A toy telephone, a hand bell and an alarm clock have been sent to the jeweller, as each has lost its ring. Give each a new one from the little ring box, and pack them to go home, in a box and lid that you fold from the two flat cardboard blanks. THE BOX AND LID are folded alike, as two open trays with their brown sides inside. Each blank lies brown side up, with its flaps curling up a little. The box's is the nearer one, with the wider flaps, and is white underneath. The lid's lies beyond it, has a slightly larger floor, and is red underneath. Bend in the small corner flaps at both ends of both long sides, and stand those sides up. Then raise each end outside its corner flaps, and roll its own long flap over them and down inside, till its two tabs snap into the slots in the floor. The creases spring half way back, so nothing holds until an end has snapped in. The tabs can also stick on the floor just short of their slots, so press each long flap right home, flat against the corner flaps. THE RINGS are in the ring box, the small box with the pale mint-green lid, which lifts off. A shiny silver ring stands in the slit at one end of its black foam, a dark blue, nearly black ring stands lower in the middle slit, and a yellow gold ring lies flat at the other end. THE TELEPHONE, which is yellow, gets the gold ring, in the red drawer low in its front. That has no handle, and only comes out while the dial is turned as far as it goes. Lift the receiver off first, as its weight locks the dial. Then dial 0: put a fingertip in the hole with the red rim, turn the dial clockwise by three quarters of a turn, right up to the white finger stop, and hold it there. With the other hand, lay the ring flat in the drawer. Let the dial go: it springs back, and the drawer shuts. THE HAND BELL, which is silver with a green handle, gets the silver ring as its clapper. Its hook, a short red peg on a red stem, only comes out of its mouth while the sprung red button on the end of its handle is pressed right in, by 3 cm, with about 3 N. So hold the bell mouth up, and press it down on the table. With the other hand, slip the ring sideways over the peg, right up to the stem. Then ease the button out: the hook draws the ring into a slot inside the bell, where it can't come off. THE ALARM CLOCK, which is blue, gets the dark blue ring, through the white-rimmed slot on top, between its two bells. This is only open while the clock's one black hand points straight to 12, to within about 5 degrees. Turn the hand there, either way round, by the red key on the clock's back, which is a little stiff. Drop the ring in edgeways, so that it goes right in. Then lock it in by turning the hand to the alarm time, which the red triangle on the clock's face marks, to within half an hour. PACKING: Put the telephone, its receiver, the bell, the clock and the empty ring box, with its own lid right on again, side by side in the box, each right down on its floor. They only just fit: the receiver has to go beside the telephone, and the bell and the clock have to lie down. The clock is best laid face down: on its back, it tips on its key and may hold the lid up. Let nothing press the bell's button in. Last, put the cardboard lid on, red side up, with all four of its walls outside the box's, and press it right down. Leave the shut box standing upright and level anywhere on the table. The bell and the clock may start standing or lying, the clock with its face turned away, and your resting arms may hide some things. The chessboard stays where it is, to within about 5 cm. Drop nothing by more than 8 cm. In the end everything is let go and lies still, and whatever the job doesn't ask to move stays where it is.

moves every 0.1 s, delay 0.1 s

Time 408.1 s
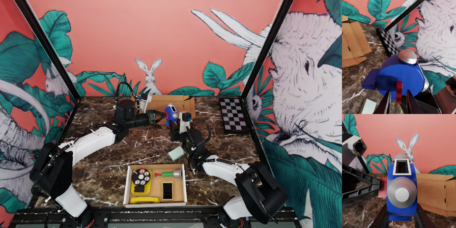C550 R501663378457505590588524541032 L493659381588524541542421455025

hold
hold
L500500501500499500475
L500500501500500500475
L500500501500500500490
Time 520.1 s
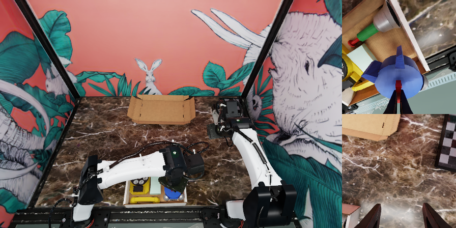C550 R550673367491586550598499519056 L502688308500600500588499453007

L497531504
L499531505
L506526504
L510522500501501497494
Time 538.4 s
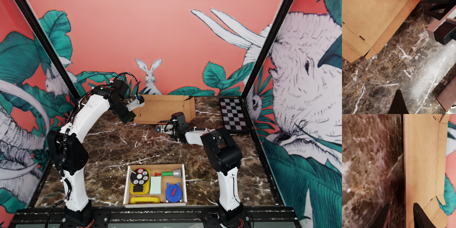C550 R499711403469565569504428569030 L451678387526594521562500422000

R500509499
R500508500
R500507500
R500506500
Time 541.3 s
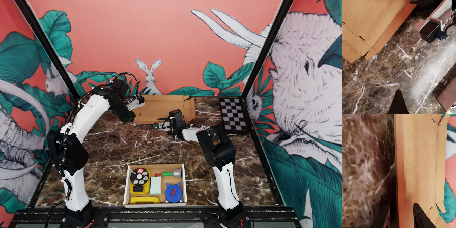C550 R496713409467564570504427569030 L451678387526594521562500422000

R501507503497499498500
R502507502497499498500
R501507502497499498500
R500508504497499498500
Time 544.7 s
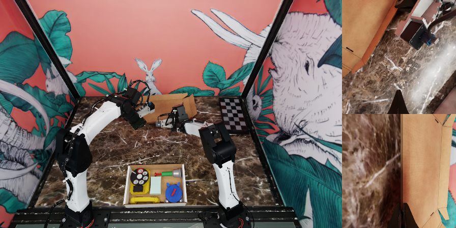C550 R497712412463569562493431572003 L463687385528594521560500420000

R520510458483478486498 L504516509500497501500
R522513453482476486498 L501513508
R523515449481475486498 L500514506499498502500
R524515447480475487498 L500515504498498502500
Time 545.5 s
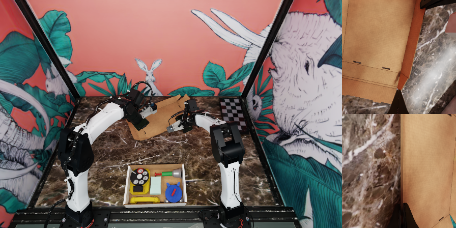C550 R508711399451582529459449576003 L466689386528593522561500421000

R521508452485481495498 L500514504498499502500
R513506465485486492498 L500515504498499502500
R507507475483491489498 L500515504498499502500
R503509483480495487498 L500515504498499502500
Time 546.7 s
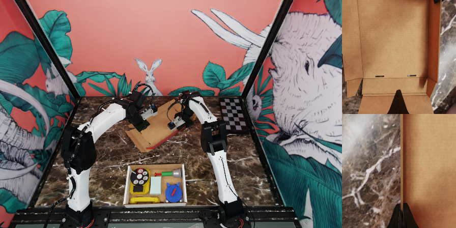C550 R511712396467594488438488578003 L466694387526594520562499421000

R504509476493501493498 L500497502
R504509477492501493498 L500496502
R504509478492500493498 L500496502
R504509480492500493498 L501497502
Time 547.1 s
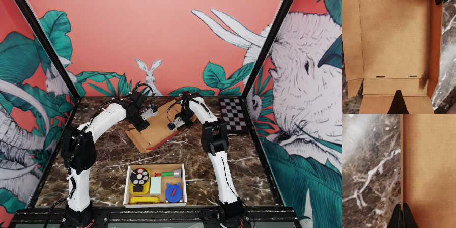C550 R511712395467594488439488578003 L466694387526594520562499421000

R504509480492500493498 L501497502
R504509480492500493498 L501497502
R504509480492500493498 L500496502
R504509481492500493498 L500497502
R504509482493500493498 L501497502
R505509484493499494498 L501497502
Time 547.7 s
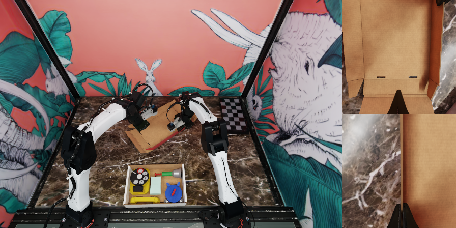C550 R511712394468594488439489579003 L466694387526594520562499421000

R505509485494499494498 L501497502
R505509486494499495498 L501496502
R505509486494499495498 L500497502
R506509486494499495498 L500497502
R505509487494499495498 L500497501
R505509487494499495498 L501497501
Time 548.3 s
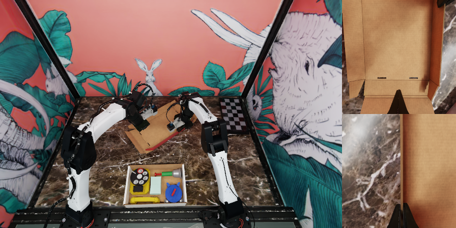C550 R510712393468594487439490579003 L466694387526594520562500421000

R505509487494499495498 L501497501
R505509487494499495498 L501497501
R505509487494499495498 L500497501
R506509487494499495498 L500497501
R505509487494499495498 L500497501
R505509487494499495498 L500497501
R504506489495499496498 L505501487
R503503492497499497498 L509505473
R503501493497499497498 L511507465
R503501493497499497498 L515501460
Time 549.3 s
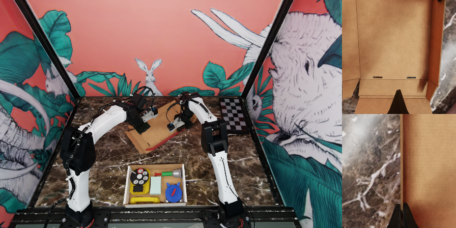C550 R511712393468594487439490579003 L467697382525595518562499422000

R503501493497499497498 L516496464504500498500
R503501494497499498498 L513496467504499498500
R503501495 L513499466504499498500
R502501497 L513502465503499498500
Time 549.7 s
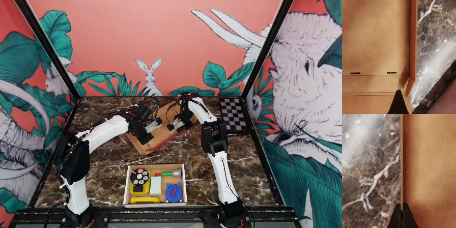C550 R511712392470594486439493579003 L471699370525595518561499420000

R502501499 L511503467503499498500
L509510476503499498500
L505518484503498497500
L501529494503498498500
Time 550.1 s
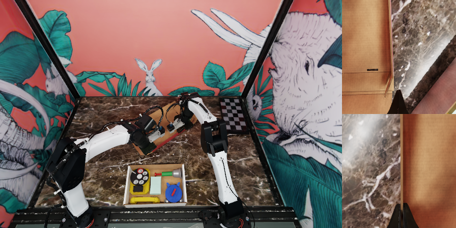C550 R511712391470594485439494579003 L475703359526595517560499420000

L500534500503498498500
R500501502 L493521517504499497500
R500501502 L485512529503500498500
R500501502 L485505525
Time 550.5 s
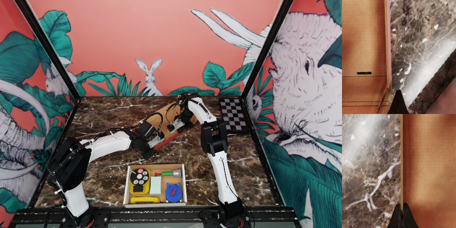C550 R511712391471594484439495579003 L474712359526595519562499421000

R500501502 L487500529
R500501502 L494496534502503500500
R500501502 L495485534501504500500
R500501502 L492476529500504499500
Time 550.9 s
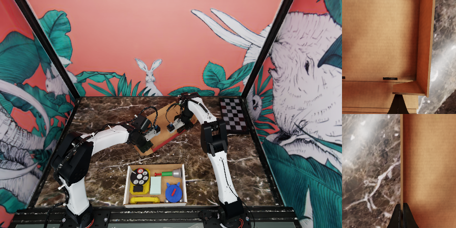C550 R511712391471594484439495579003 L470712370526594522564501423000

R500501502 L491474517498504500500
R500501502 L483482512495506498500
R500501502 L474494511492508496500
R500501502 L470502510491508495500
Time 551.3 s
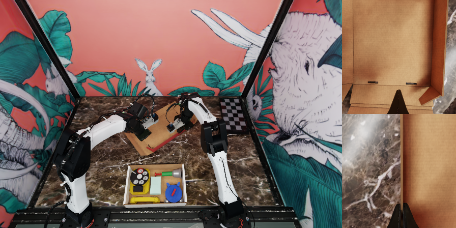C550 R511712391471594484439495579003 L467702381529592525563501423000

R500501502 L467505511491509493500
R500501502 L471504511491511491500
R500501502 L472503512491512489500
R500501502 L483503505493511491500
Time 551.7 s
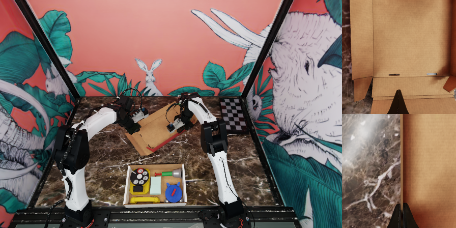C550 R511712391471594484439495579003 L454702389535592519562493421000

R500501502 L482504503493511490500
R501501502 L480503504492512489500
R500501502 L476502510492512487500
R500501502 L481503505493509490500
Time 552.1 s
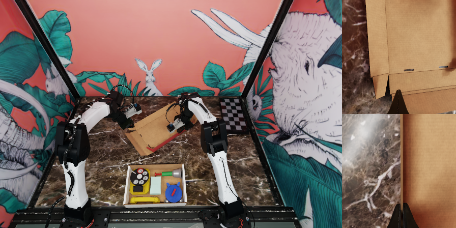C550 R511712391471594484439495579003 L446702396543589513556485418000

R500501502 L479503501492509490500
R500501502 L480502501491511488500
R500501502 L479501507491512486500
R500501502 L483503499491509489500
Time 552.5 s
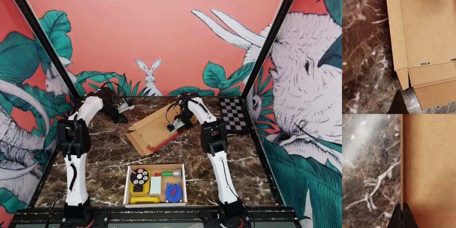C550 R511712391471594484439495579003 L436703404550586509550480416000

R500501502 L487512489490507490500
R500501502 L497517483490507491500
R500501502 L503518488492507492500
R500501502 L504520490494505493500
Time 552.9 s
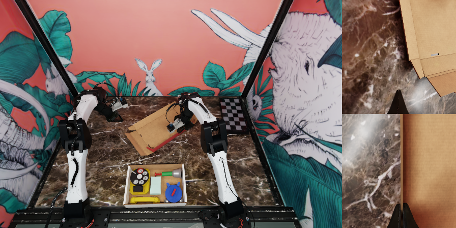C550 R511712391471594484439495579003 L429706407555583504546474415000

R500501502 L505517490495504494500
R500501502 L505514490496503495500
R500501502 L505514492497502495500
R499501502 L505516492496502495500
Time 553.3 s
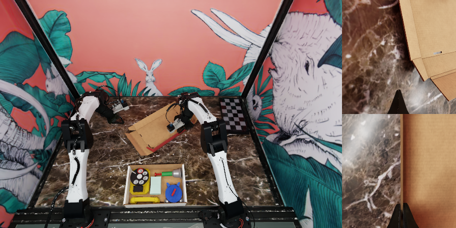C550 R511712391471594484439495579003 L429711406556583501544471415000

R499501502 L504515492497502495500
R499501502 L504514494497502495500
R500501502 L504515493497502495500
L504512493497502495500
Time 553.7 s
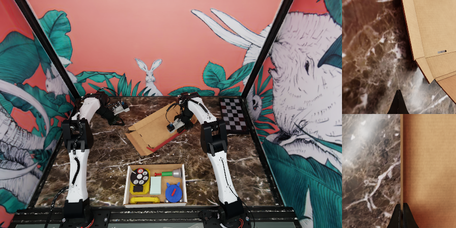C550 R511712391471594483439495579003 L429714406556583500543471415000

R500501502 L504509492497502495500
R499501502 L504507492497501495500
R499501502 L504507492496501495500
L504506491496501496500
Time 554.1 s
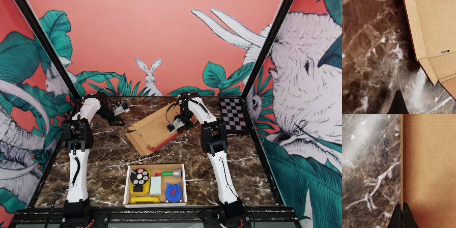C550 R511712391471594483439495579003 L429715407557582500543471414000

R499501502 L504504492497501496500
R499501502 L504504492497501496500
R500501502 L504504492497501496500
L504503492497501496500
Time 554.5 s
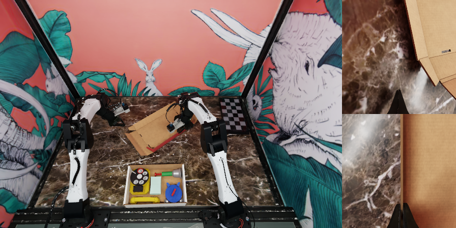C550 R511712391471594483439495579003 L430716406557582500543471414000

L504502492497501496500
L504502492496501496500
L504502492496501496500
L504502492496501496500
L504502492496501496500
L504502492496501496500
L504502490496501496500
L504501490497501496500
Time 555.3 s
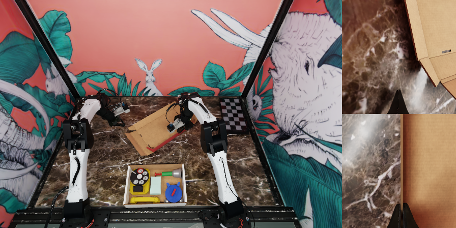C550 R511712391471594483439495579003 L430716406557582500543470415000

L503501492497501497500
L501501495498501497500
L501498497
L501499497
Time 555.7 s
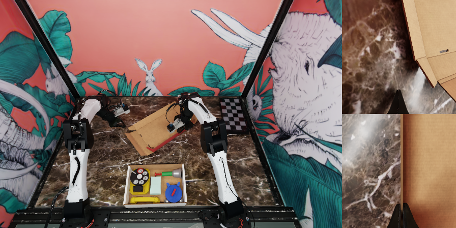C550 R511712391471594483439495579003 L430717405558581498542468415000

L501500497
L501500497
L501500497
L501500497
L501500497
L501500496
L500500497
L500500497
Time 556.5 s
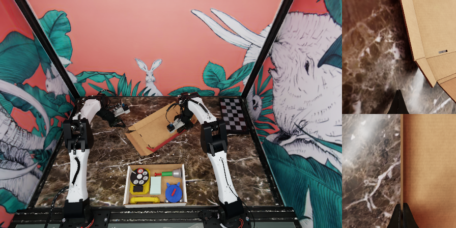C550 R511712391471594484438495579003 L430716405559581498541468415000

L500500497
L500500497
L500500497
L506500494
L511499491
L516499489
L517496489500499501500
L520495489
L522494489
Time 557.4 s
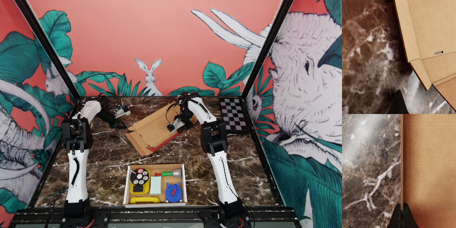C550 R511712391471594484438495578003 L433717402561579497541465416000

L519490493502499502500
L515485496502499503500
L513481500503499503500
L514477501503499502500
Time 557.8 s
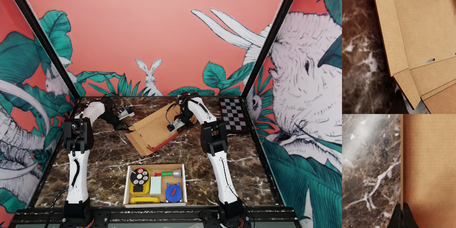C550 R511712391471594484438494578003 L438717399562579496541464416000

L517475503503499502500
L519473505504499502500
L520474508504500501500
L520478509504500501500
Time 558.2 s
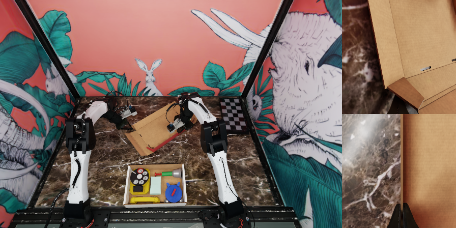C550 R511712391471594484438494578003 L443715400561579496541464416000

L501470502503499501500
L485464495
L473459487502500502540
L466450485504502502540
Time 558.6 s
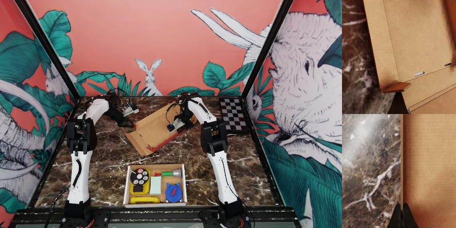C550 R511712391471594484438494578003 L444711400560580496542464417007

L469453484511507504540
L475464482515513506540
L482477479518517508540
L484486479518519510525
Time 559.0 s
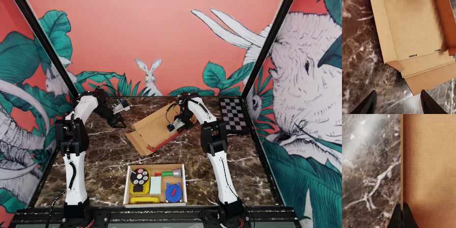C550 R511712391471594484438494578003 L434700397559581499539471413073

L483490482520520510509
L481489487523520511500
L483497492521517509500
L485507496519514508500
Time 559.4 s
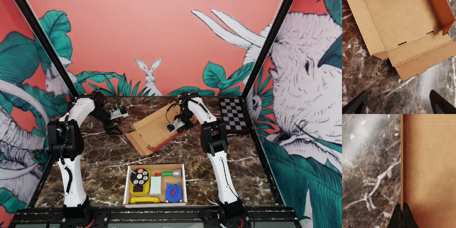C550 R511712391471594484438494578003 L431700389553584500523485404090

L490520502515509506500
L495526505511506505500
L497522509509503504500
L498515511508502503500
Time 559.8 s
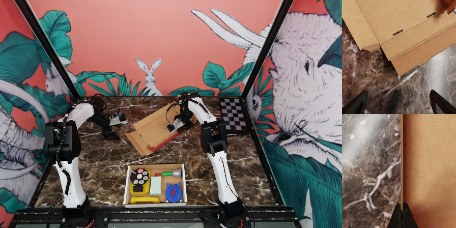C550 R511712391471594484438494578003 L429706387551586502515493401090

L502514510506501503500
L504515508503501503500
L505516506
L506515504
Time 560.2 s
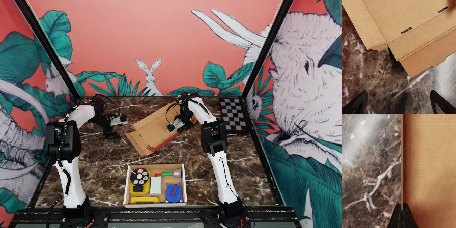C550 R511712391471594484438494578003 L428709390550586507515500401090

L507512505
L506509505
L506509506
L506508506
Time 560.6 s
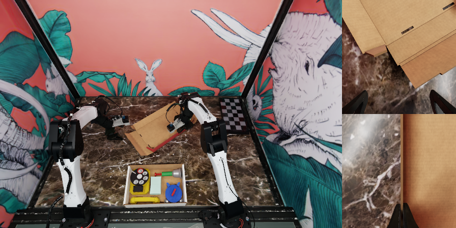C550 R511712391471594484438494578003 L430713391550587506513499401090

L504506506
L503503505
L501501504
L501500504
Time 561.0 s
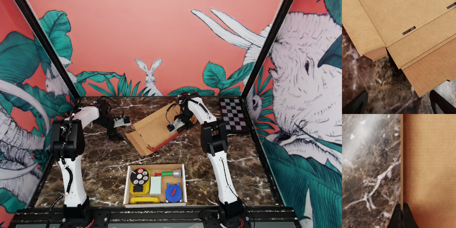C550 R511712391471594484438494578003 L431715392550587506513499401090

L501500503
L501500503
L501500503
L501500503
L501500503
L501500503
L501500503
L501500503
L500500502
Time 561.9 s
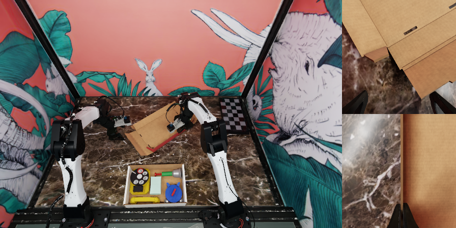C550 R511712391471594484438494578003 L431715392549587506514499401090

hold
hold
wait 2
L507499506
R500500500 L513499512500500499500
